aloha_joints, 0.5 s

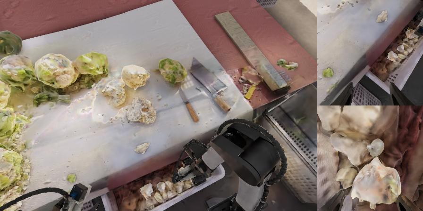R joints 13 116 24 4 -13 -76, 181 -149 -131, -2 23 -97, 100 -1 -2, 78. L joints 25 66 46 -57 38 71, 231 223 128, 41 -49 -77, -77 -64 0, 57. Camera 160 26 746, 41 -19 -89, -41 -91 1
[0.440, 1.161, 0.796, -1.001, 0.670, 1.244, 0.61, 0.227, 2.033, 0.418, 0.074, -0.232, -1.335, 0.84]

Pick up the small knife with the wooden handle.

[0.440, 1.161, 0.796, -1.001, 0.670, 1.244, 0.62, 0.216, 1.406, 0.506, -0.624, -0.210, -1.199, 0.67]
